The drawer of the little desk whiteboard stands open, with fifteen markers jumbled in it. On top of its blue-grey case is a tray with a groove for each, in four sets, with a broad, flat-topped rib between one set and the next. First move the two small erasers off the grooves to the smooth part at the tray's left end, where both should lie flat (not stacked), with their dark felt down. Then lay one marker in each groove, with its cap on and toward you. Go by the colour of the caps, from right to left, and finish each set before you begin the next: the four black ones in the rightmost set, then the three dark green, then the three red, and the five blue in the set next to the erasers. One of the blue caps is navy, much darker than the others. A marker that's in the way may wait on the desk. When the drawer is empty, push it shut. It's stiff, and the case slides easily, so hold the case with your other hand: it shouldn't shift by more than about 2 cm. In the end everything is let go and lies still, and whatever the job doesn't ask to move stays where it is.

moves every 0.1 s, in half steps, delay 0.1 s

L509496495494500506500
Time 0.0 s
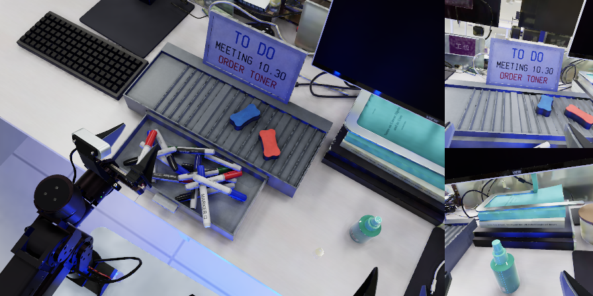C564 R578681273530508595593517469088 L461672337560496580579484441087

L516492491487502514500
L525486488479500523500
L531486485475500530500
L531488485473498533500
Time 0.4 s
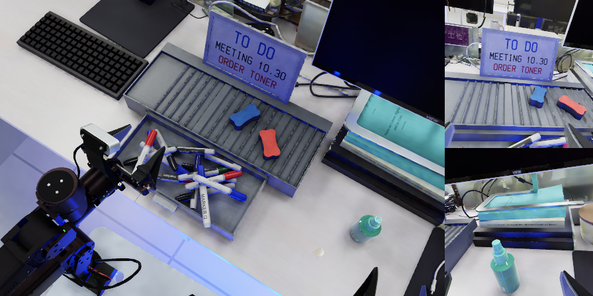C564 R578681273530508595593517469088 L467669334562513578579486440087

L526488485473496533500
L528490484470496533500
L528488484469496531500
L527490483469494531500
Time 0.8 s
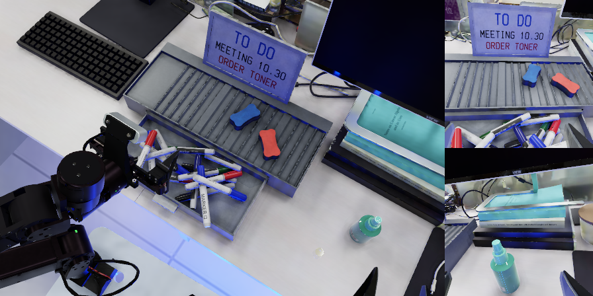C564 R578681273530508595593517469088 L473665331556539573581492441087

L528490480469494531500
L524492482470494528500
L519494485472496524500
L511494487479496521500
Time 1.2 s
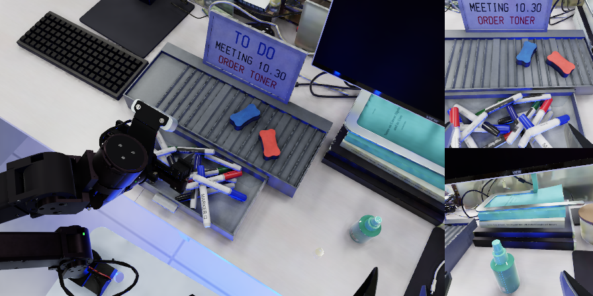C564 R578681273530508595593517469088 L479662328546561565583497444087

L511496487484498516500
L509498488486498512500
L509496491488498511500
L507496492488498511500
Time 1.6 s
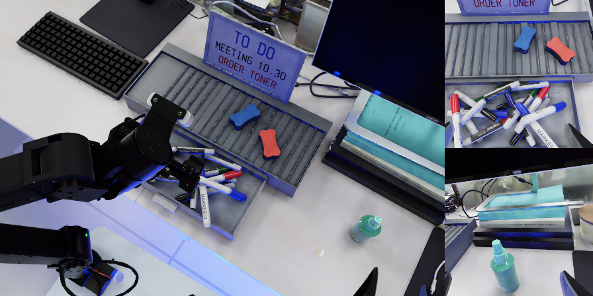C564 R578681273530508595593517469088 L482661326539570559584499445087

L507496492488498511500
L509498491488498511500
L504498491490498508500
L501500493495500503500
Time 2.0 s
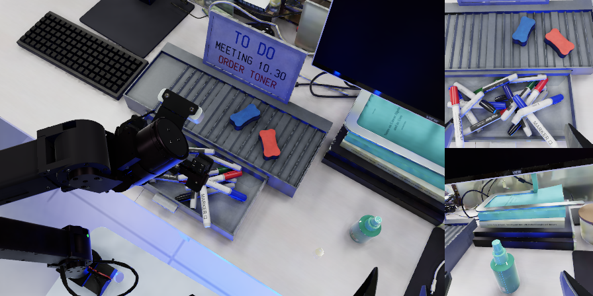C564 R578681273530508595593517469088 L484660325534576555584501446087

L498500497
hold
hold
hold
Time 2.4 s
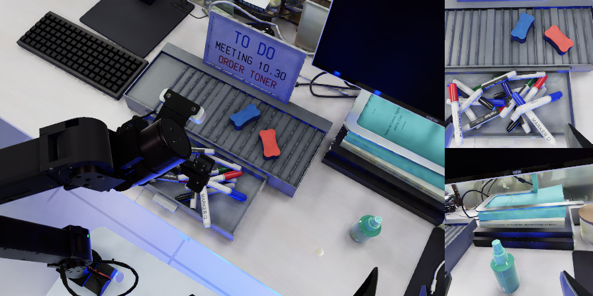C564 R578681273530508595593517469088 L484660324534577554584500446087

L513516520496506505466
L527532540490512508466
L541542553489518509479
L544542551489522509500
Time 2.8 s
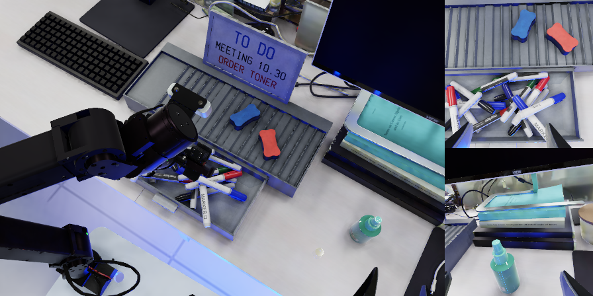C564 R578681273530508595593517469088 L487665331533581549583500444055

L545540553490522508500
L534524536493518504500
L534524536493518504500
L539530545492518507500
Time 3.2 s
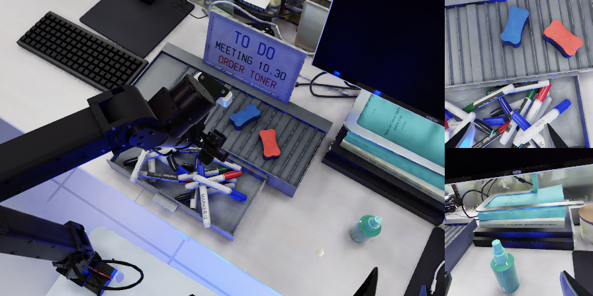C564 R578681273530508595593517469088 L493672338534585539576500435055

L542540555490520508500
L530528538494516506500
L532524537494516506500
L536530544492518507500
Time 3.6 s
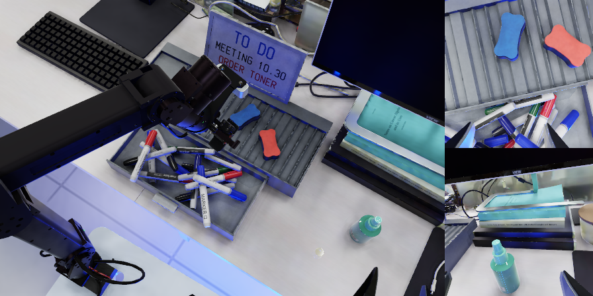C564 R578681273530508595593517469088 L499678347532589532570500429055

L537542550490520510500
L526530534493516508500
L523522529494514506500
L522520527494512506500
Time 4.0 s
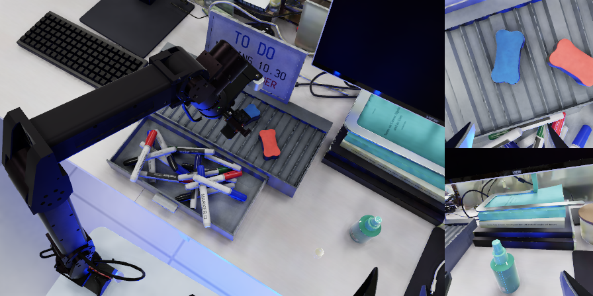C564 R578681273530508595593517469088 L505684355530592525564500423055

L522524527494512506500
L514522522495510507500
L512514514496508505500
L510510510497508502500
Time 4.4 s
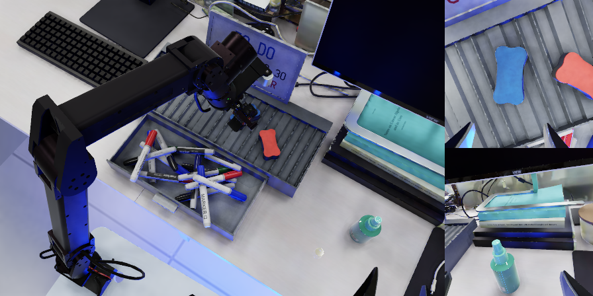C564 R578681273530508595593517469088 L508689361527594521560500420055

L508510510497506502500
L508508510497506502500
L507510508497506502500
L508508507497506502500
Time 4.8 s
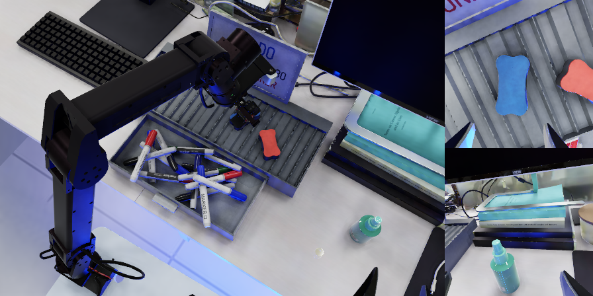C564 R578681273530508595593517469088 L509690363527595519557500418055

L508508507497506502500
L506506506
L501504502
hold
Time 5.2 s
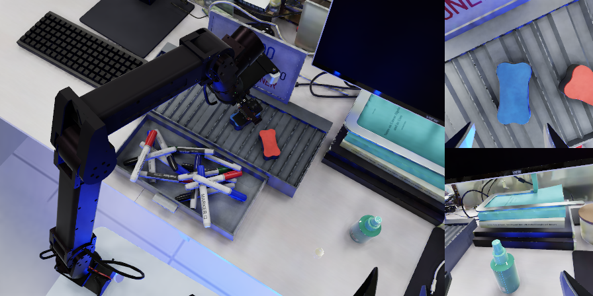C564 R578681273530508595593517469088 L510692365526595518556500417055

hold
hold
hold
hold
hold
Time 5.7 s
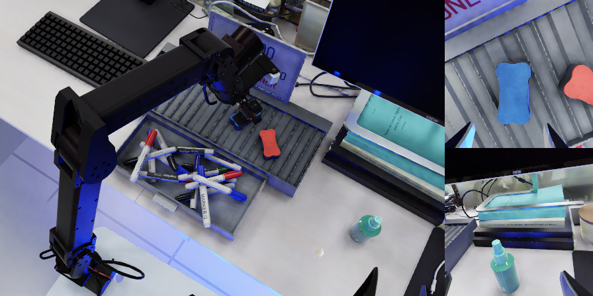C564 R578681273530508595593517469088 L511691364526595517555499417055

hold
L508518502
L515536506
L518548508
L519552510
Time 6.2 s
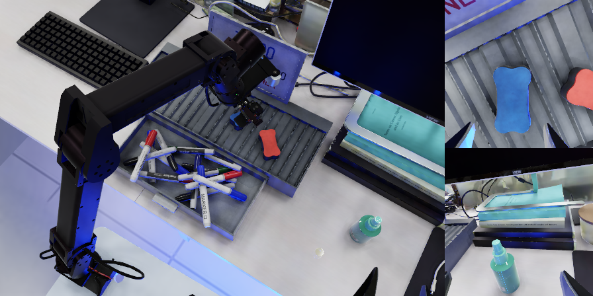C564 R578681273530508595593517469088 L512697365526595516555499417055

L518542508
L516534507
L510524506
L507518505
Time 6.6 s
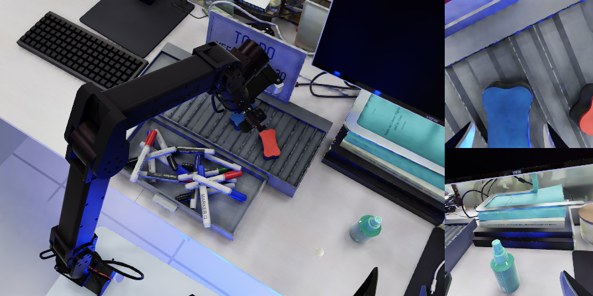C564 R578681273530508595593517469088 L514704366526595516555499416055

L505512502502500499462
L503506501502500499462
L503502501502500499476
L503500501502498499487
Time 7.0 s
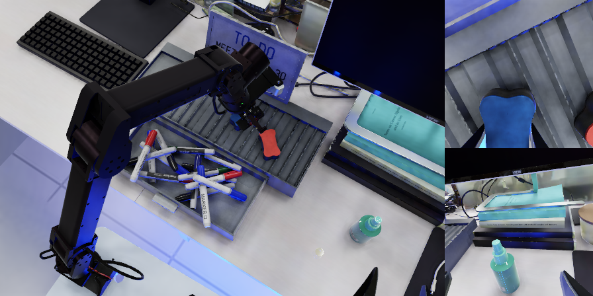C564 R578681273530508595593517469088 L515705367526595516555499416030

L502500499502498499488
L502500499502500499488
L500480500
L500462500
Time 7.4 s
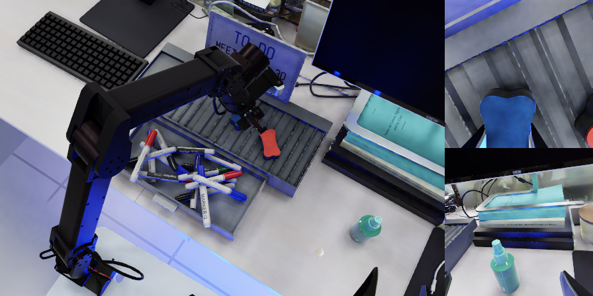C564 R578681273530508595593517469088 L515705367526595517555500416030

L491436505
L483422510
L482446505
L488478500
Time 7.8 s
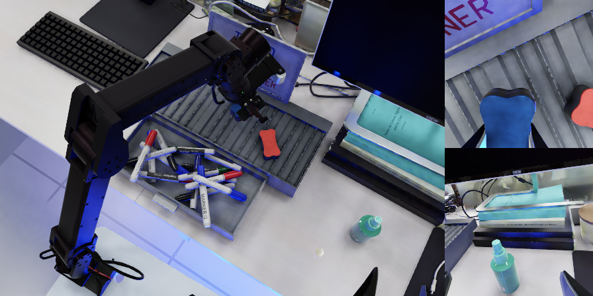C564 R578681273530508595593517469088 L514695368527595518555500417030

L494498497
hold
hold
hold
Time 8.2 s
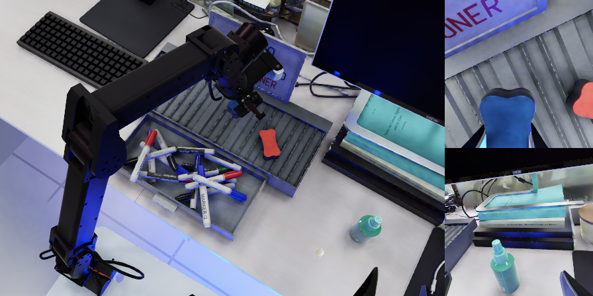C564 R578681273530508595593517469088 L513693368527595517555500416030

hold
L477500517500494500490
L457500533500488500490
L438500546501484502490
L438500548501484502490
L439500547502484499490
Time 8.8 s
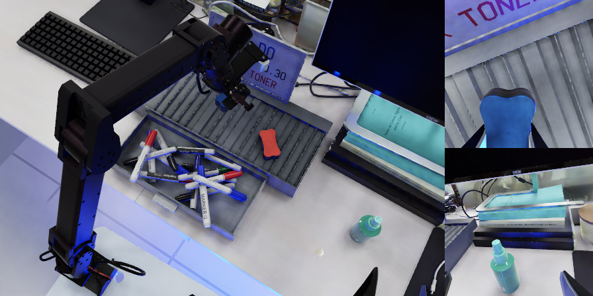C564 R578681273530508595593517469088 L503694375524595519562500422030

L461500528502490499490
L461500528502490499490
L453500535502488499490
L438500548500484500490
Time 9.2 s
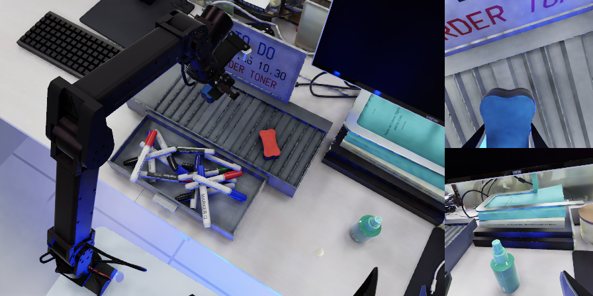C564 R578681273530508595593517469088 L495694381523595521568500427030

L458498535502488499490
L462500530500490500490
L455506534500490500490
L437506547500484500490
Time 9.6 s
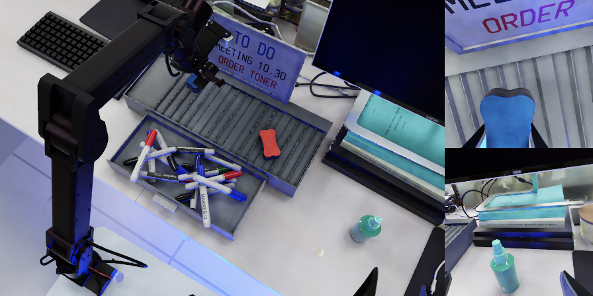C564 R578681273530508595593517469088 L486693388522595523574500433030

L454506532500488500490
L462506530500490500490
L456506536500490500490
L442506544498486501490
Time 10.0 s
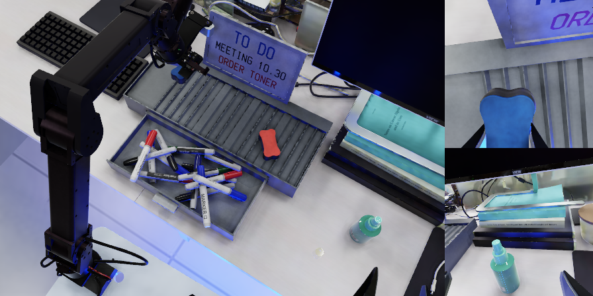C564 R578681273530508595593517469088 L477694395520595526579500439030

L456506529498490501490
L470512521498492501490
L476518518497494499490
L472520520497492499490
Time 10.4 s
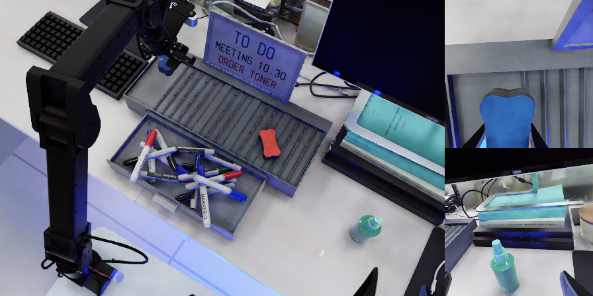C564 R578681273530508595593517469088 L469695400518595526583500444030

L473518522500492500490
L486510517
L494514510
L498516505
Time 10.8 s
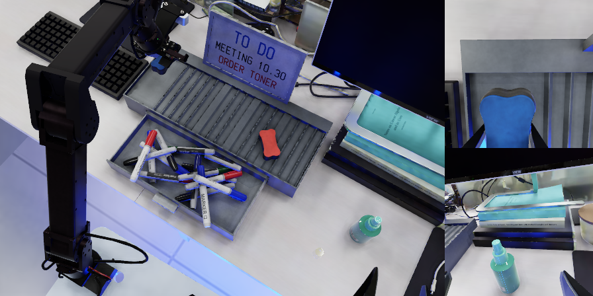C564 R578681273530508595593517469088 L465697403517595526585500447030

L500520504
L498520505
L497522504
L497522504
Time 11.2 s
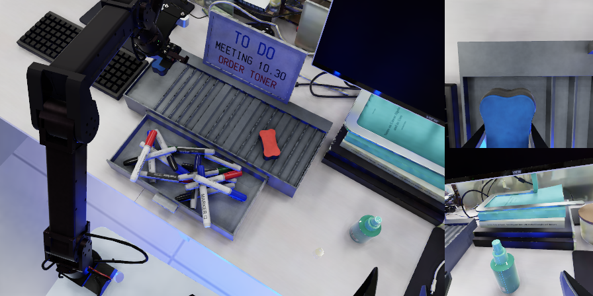C564 R578681273530508595593517469088 L465700403517595527585500447030

L499514503
L499508503
L498506501
L500506500
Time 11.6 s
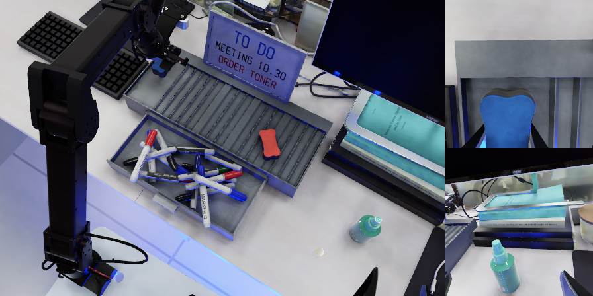C564 R578681273530508595593517469088 L465701404517595527585500447030

L500506500
L501504502
hold
hold
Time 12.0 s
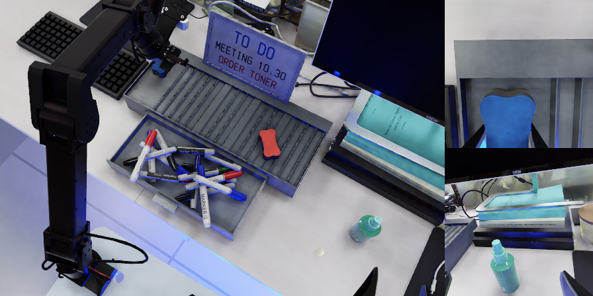C564 R578681273530508595593517469088 L465702404517595527585500447030

L500506500
L500512500
L500514500
L501512502
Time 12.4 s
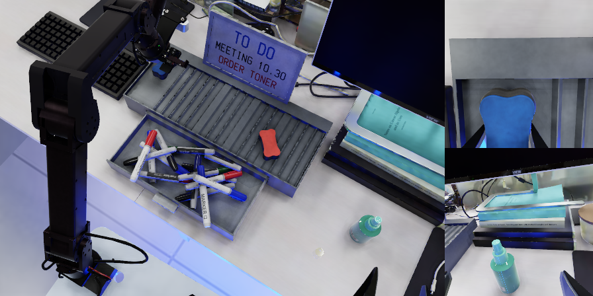C564 R578681273530508595593517469088 L465704404517595526585500447030

L501512502
L500510500500498500516
L500504500500498500516
L500502500500500500512
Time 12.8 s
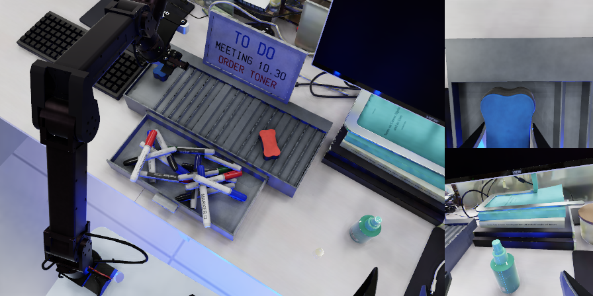C564 R578681273530508595593517469088 L465705404517595527585500447043

hold
hold
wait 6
L501472490500498500500
L504446482
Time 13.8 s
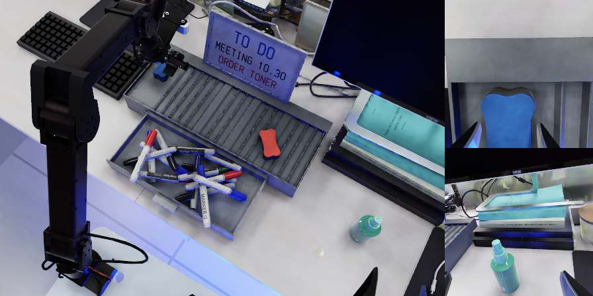C564 R578681273530508595593517469088 L465705403517595526585500447044

L523446467500490500509
L544462455502484499509
L556484444498480501506
L536490462500484500500
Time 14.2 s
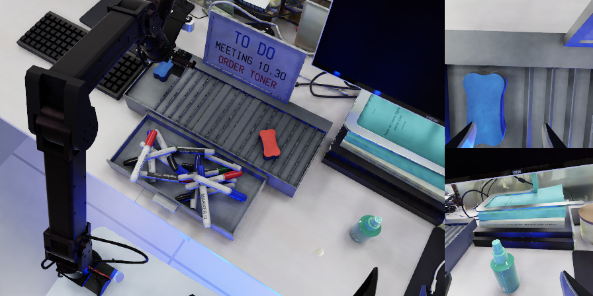C564 R578681273530508595593517469088 L472699395515595526588499452053

L534486467503482501500
L540486462503480501500
L553486452503478501500
L540488464502484499500
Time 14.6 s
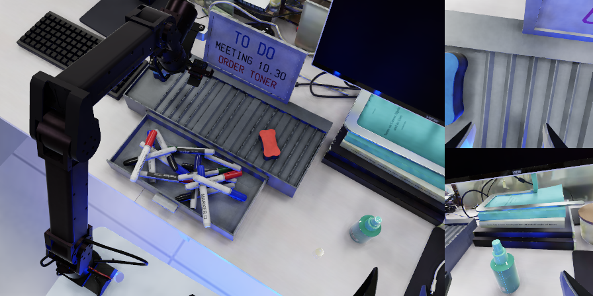C564 R578681273530508595593517469088 L479697389513595528592499460053

L534490467503482501500
L539490460503480501500
L552488449502478499500
L536488462502482499500
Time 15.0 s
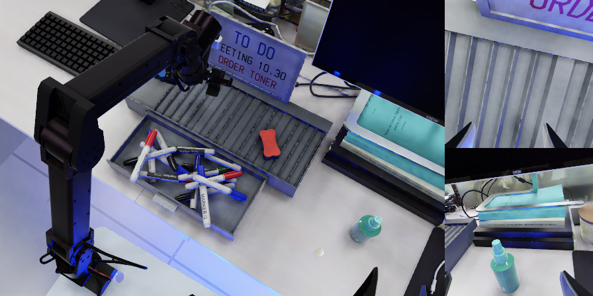C564 R578681273530508595593517469088 L490696379511595529595499470053

L531490465501480502500
L537490459501480502500
L550488450501478502500
L537492464501482502500
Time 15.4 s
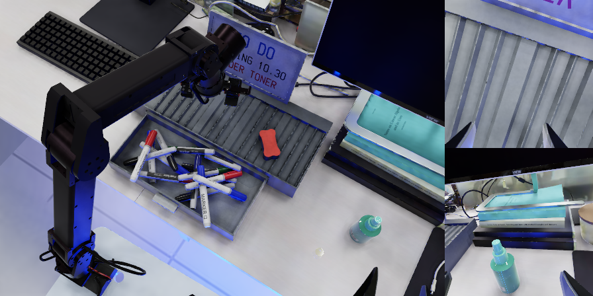C564 R578681273530508595593517469088 L499694371508595530598498479053

L532496466501482502500
L538496461502480503500
L550492450502478503500
L536494462499482503500
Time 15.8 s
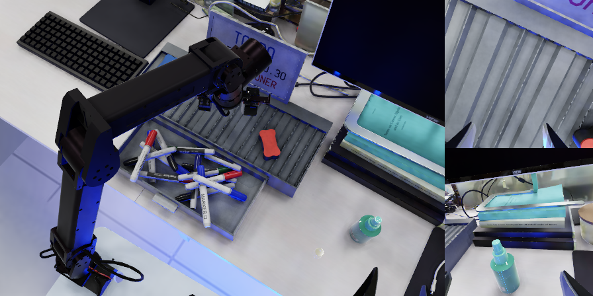C564 R578681273530508595593517469088 L508694363505595531599498489053

L529494466499482503500
L534494463502480503500
L547494449502480503500
L533496461502484503500
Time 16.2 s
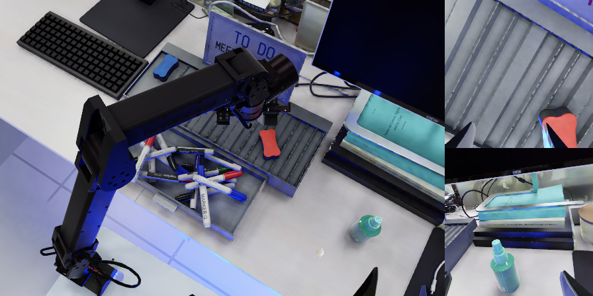C564 R578681273530508595593517469088 L517693355503595531600498499053

L521496472502484503500
L520494478502484503500
L522494474502486503500
L518496474502488503500
